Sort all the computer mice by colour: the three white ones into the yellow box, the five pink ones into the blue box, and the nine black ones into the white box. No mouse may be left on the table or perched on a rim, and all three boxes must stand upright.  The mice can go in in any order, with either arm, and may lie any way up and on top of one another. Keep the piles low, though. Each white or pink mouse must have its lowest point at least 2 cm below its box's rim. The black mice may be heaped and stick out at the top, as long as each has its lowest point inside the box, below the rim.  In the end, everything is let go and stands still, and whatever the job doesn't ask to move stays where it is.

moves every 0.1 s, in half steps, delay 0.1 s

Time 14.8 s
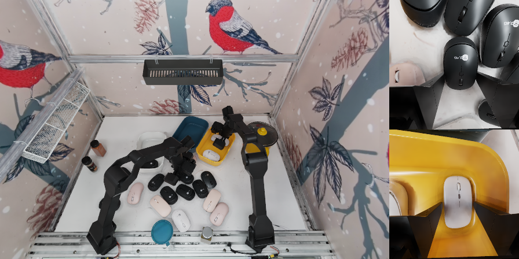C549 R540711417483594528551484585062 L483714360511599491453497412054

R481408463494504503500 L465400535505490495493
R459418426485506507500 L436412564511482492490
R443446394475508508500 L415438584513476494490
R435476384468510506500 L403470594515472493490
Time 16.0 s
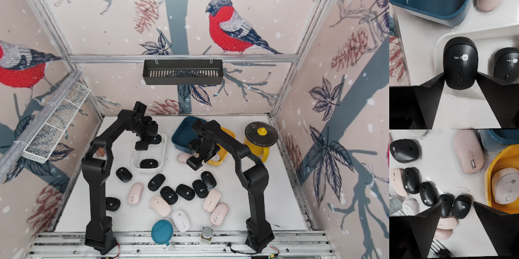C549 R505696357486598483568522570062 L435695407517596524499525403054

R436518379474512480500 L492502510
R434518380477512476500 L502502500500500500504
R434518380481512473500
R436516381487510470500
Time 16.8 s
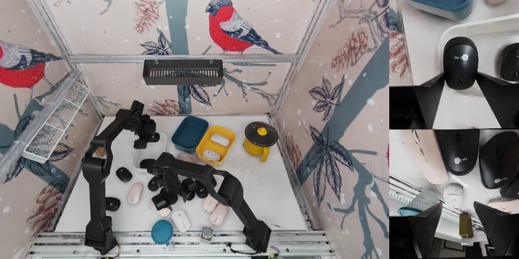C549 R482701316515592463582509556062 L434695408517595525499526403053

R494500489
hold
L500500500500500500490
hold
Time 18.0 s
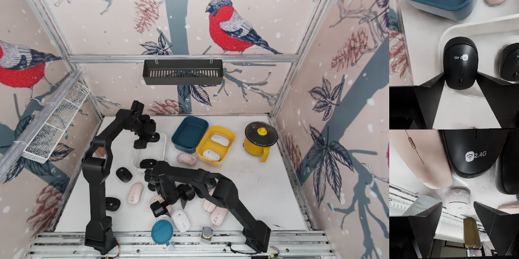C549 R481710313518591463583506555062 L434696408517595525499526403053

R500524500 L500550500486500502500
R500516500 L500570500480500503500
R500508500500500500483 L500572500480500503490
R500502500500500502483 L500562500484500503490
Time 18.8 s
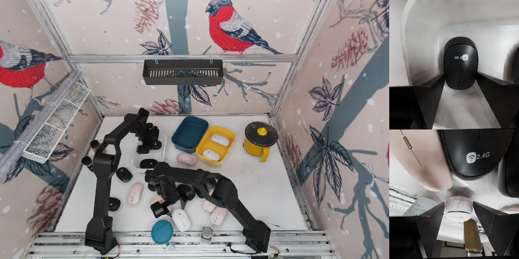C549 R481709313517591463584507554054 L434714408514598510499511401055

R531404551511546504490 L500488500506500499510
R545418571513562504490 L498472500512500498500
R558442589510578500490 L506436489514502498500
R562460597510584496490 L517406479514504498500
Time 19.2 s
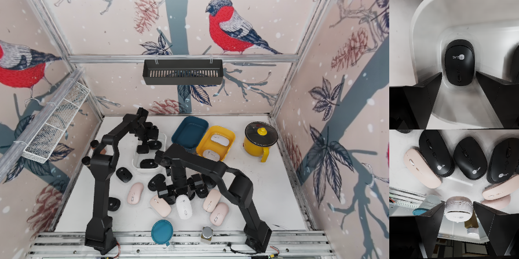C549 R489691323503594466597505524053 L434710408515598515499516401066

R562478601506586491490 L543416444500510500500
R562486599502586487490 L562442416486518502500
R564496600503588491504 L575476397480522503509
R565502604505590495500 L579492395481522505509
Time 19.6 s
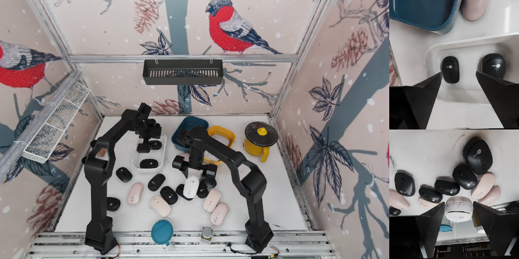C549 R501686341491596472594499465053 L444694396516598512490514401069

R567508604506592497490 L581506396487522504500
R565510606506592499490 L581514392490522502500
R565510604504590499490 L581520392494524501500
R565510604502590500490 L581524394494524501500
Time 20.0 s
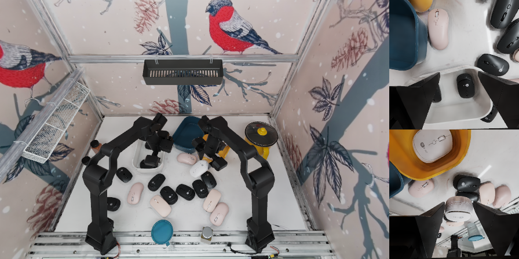C549 R513688361480597485555499416053 L460695375515599501474505403075

R565510604502592502504 L581524394494522501500
R565510606503592504500 L581524392492522501500
R565510604501590506490 L581522394494522503500
R564508600501586508490 L579522397494522503500
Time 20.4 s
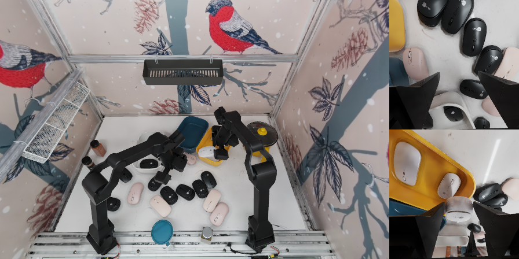C549 R526691385475597503486500401053 L478700350513599494457500410075

R553506580501568506490 L563518418496518503500
R539504560501552506490 L546512439496512503500
R517502529501526504504 L521508472498506502500
R506500511500508502500 L509502492
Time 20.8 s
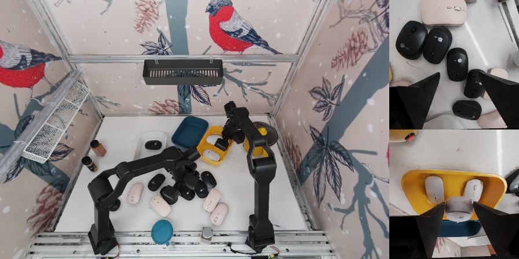C549 R534692397476596513452499412053 L488703338511599491449497414075

R500500500500500500490
hold
hold
R500498502500500500504
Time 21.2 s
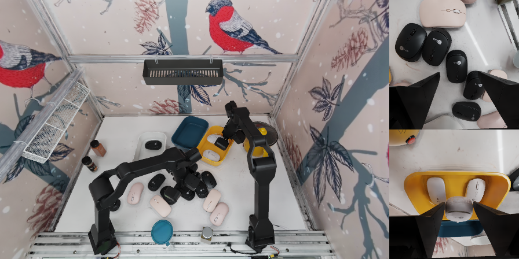C549 R534693398476596513451499413053 L488703337511599491449497414075

hold
R498498500500500500490
hold
hold
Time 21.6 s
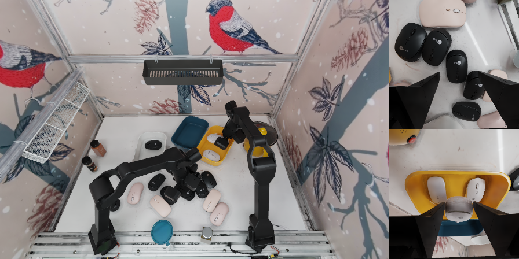C549 R534692398475596513451499413053 L488703337510599491449497414075

hold
R500500500500500500504
hold
R502500502500500500490
R500512500 L501520504500498500500
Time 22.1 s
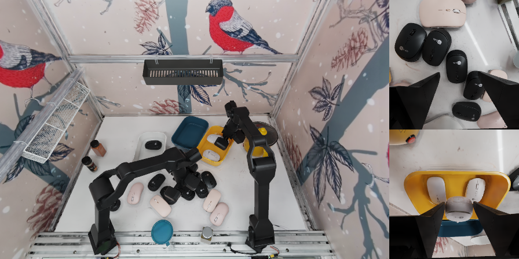C549 R534692398476596513451499413053 L488703337510599491449497414075

R500522500 L501542506500496500500
R502548500500500500504 L501546504
R502564502 L500540502
R500568500500500500490 L500534502
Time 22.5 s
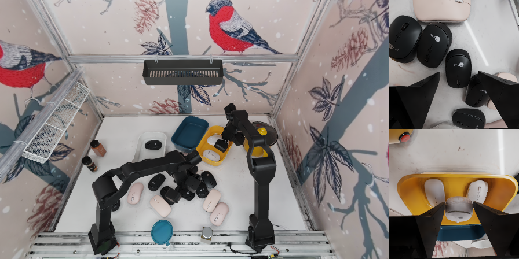C549 R534699398476596513451499413053 L488710338511599491450497413075

R500560500 L498532500
R500540500 L500524500
R500524500502500500504 L500518500
R500508502502500500515 L500508500498500500472
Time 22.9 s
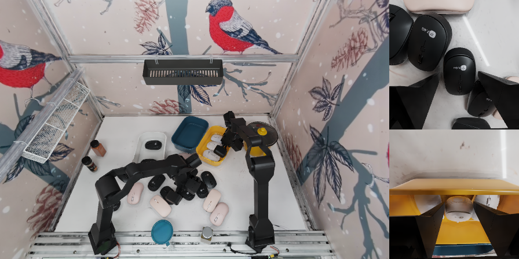C549 R534709397476596513451499413053 L488715338511599491450497413075

R500502502500500500514 L500502500500500500472
R500488500500500500510 L500482500500500500484
R502480498 L498462498500500500492
R500456498 L490426514502496498492
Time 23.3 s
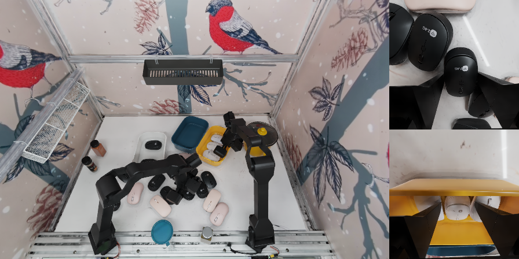C549 R534709398476596513451500413067 L488714338511599491450497413055

R500436500 L479400522502494500492
R500438500 L454404549502486500490
R500448500 L433422569502480500490
R500474498 L416454588504476499490
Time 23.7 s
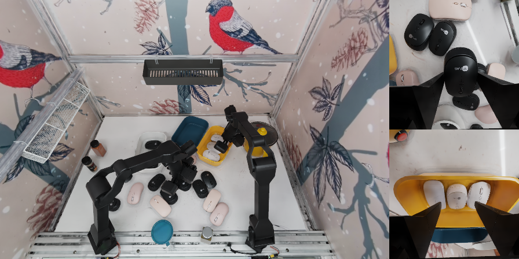C549 R534698398476596514451500413067 L482697345511599492456497410055

R500490500 L411474595504474501490
L409494595504474501490
L409502597504474501490
L409512595502474502490
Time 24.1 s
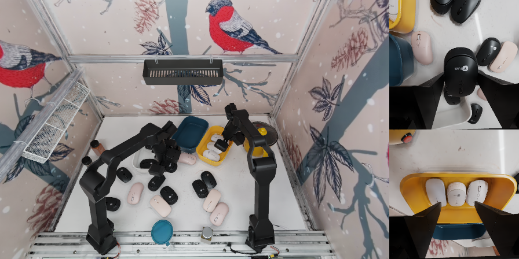C549 R534696398476596514451500413067 L464692364512599497473500404055

L409512597504474501490
L411512595502474502490
L413508594502474502490
L432508573502480502490
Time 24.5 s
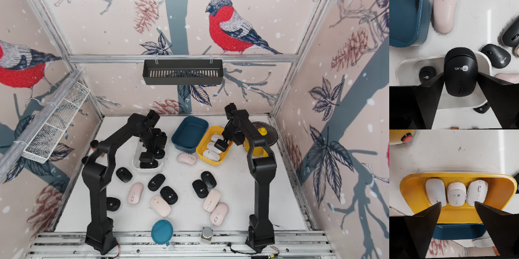C549 R534696398476596514451500413067 L446695383511599500491501400055

L448506552502486502490
L476504527500494500490
L492500510
hold
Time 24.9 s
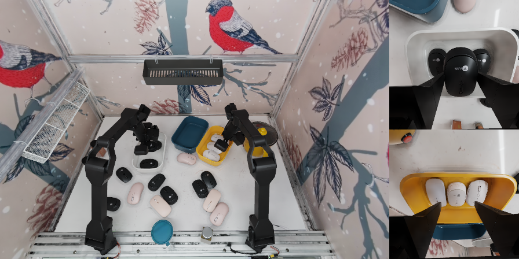C549 R534696398476596514451500413067 L437696392510599502500502400055

hold
hold
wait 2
L500518500
L500536500496500501490
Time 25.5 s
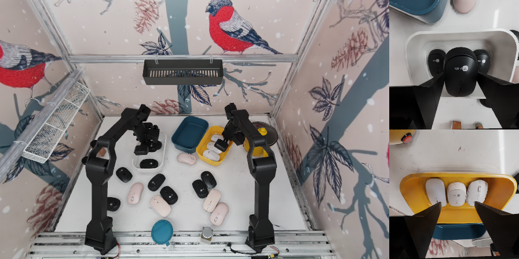C549 R534696398476596514451500413067 L438697392510599501500502400055

L500558498492500503490
L500572500492500503490
L500554500
L500528500
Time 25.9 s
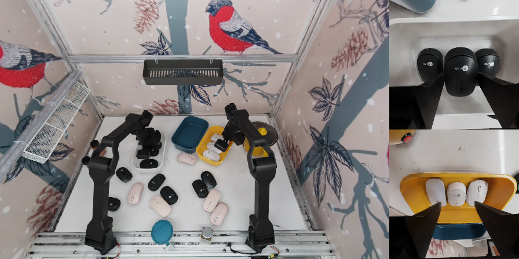C549 R534696398476596514451500413067 L438708392509600497499497400055

L498508500500500500514
L500504500500500500513
L500482500500500500510
L500464500
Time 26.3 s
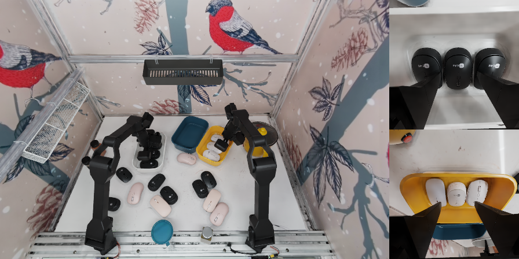C549 R534696398476596514451500413067 L438710392509600497499497400067

L520440484503508504500
L542424464503518506500
L575444442506530509500
L591470429506538513500
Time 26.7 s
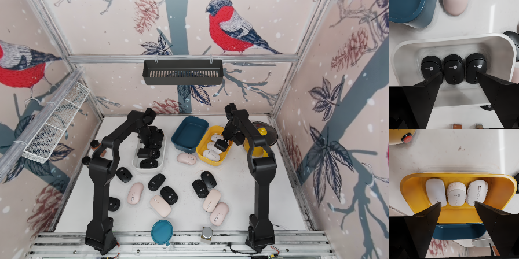C549 R534696398476596514451500413067 L445696386506600498489499401067

L602494421506542513500
L600500422509544515500
L600508420508544513500
L600512422510542512500
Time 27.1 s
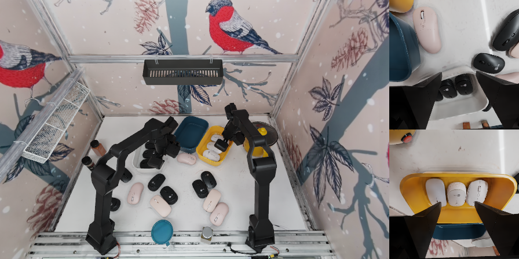C549 R534696398476596514451500413067 L464696372497600503462501407067

L600516422510542512500
L602516423510542510500
L602516421512542510500
L602516421512542510500
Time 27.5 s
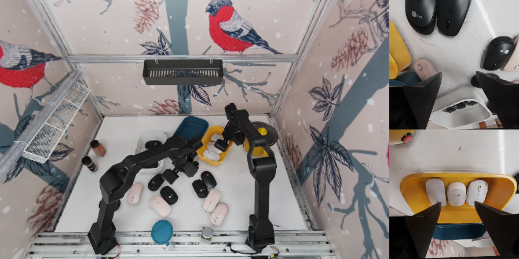C549 R534696398476596514451500413067 L484699355492599511436504423067

L600514423512542510500
L599512428514540508500
L577510444511532506500
L557508457507524507500
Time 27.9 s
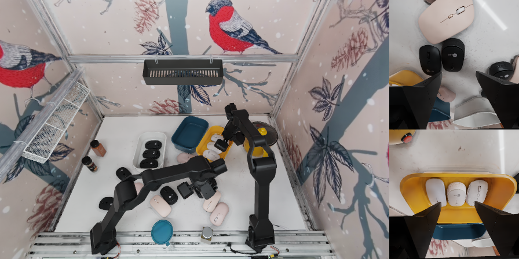C549 R534696398476596514451500413067 L504702340491597522417505444067

L527504479503510504500
L509502492
hold
hold
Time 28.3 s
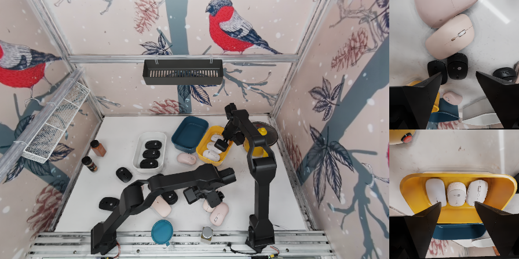C549 R534696398476596514451500413067 L509703336490596525413504451067

hold
hold
R497500484500488498500 L482500503496498499500
R494498467500478498500 L463502507493494497500
R488498431497454496500 L421504510483488495496
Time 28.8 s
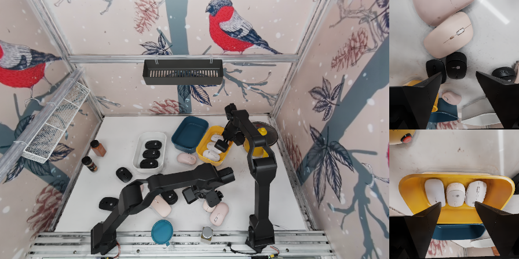C549 R534696395475596512457500410067 L506703336491597522414504449067

R484494407495436497500 L393504513476484492500
R481494390496420499492 L373504516472480489500
R482494383496416501492 L369504517471480487500
R479494380494416503500 L370504513471480485500
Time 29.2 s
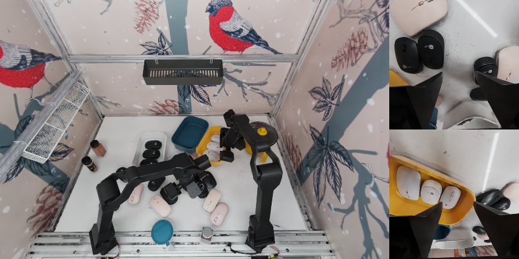C549 R531694377473596498498498400059 L486703339495600507421500439063

R479494378495416505500 L370504513473480482500
R479498378494416509500 L399502512479484485500
R481502379494416509500 L424500509486488488500
R482516383492420510500 L464500502493494493500
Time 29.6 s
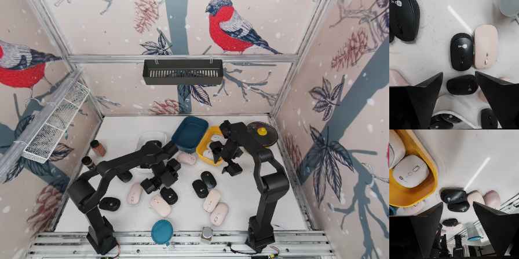C549 R528693350475594477560496420059 L462703343507599490430497429063

R480528388492424510500 L487500498
R487542425493448507500 L502500498
R493548461497470505500
R500530486498490502500
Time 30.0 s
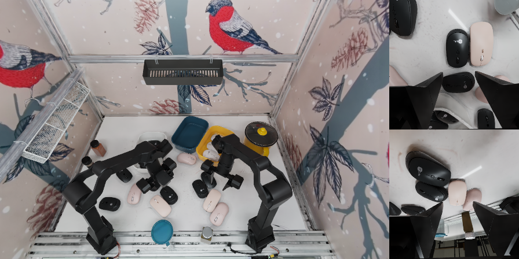C549 R526698335481591464585497448059 L460703343508599488430497429063

R501512494
hold
hold
hold
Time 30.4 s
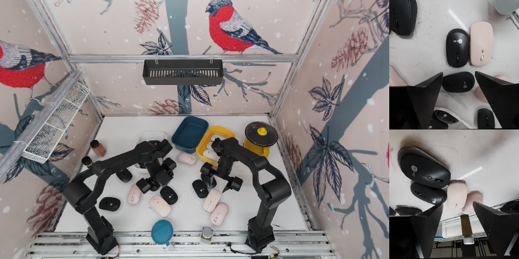C549 R526701334481591464586498450059 L460703343508599488430497428063

hold
R500500498492500501504
R502500498486502500500
R502498498480500501500
R504498497476500502500
R502498498486500502500
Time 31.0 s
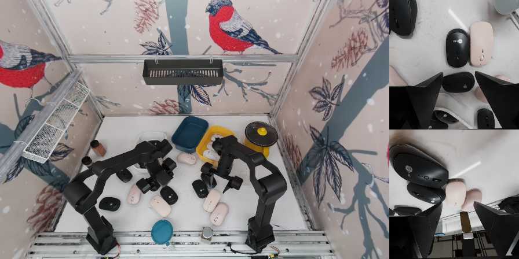C549 R526701334480587454586493450063 L460703343508599488430497428063

hold
hold
hold
hold
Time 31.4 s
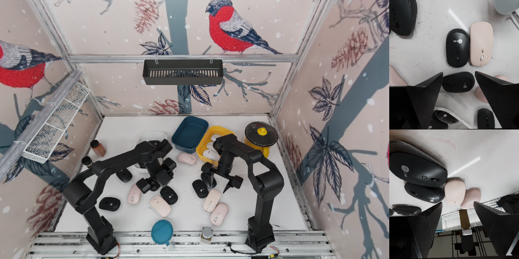C549 R526701334479585451586492450063 L460703343508599488430497428063

L500520502500502500500
L503540504500506500500
L502548502
L500542500
L500534500
